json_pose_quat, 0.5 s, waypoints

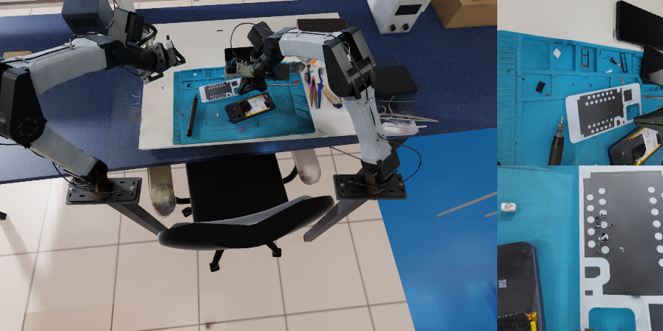R 350 -13 23, -16 60 -79, 98 21 -4, 4. L 349 200 145, 46 -46 -76, 7 -84 54, 92. Camera -281 -17 815, 40 -2 -91, -2 -100 1
{"right": {"position": [0.350, -0.013, 0.023], "rotation": [0.267, -0.598, -0.732, -0.190], "gripper": 0.004}, "left": {"position": [0.349, 0.200, 0.145], "rotation": [0.268, 0.933, 0.101, 0.219], "gripper": 0.092}}

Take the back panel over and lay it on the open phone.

{"right": {"position": [0.354, -0.010, 0.044], "rotation": [0.263, -0.590, -0.733, -0.212], "gripper": 0.000}, "left": {"position": [0.348, 0.200, 0.145]}}
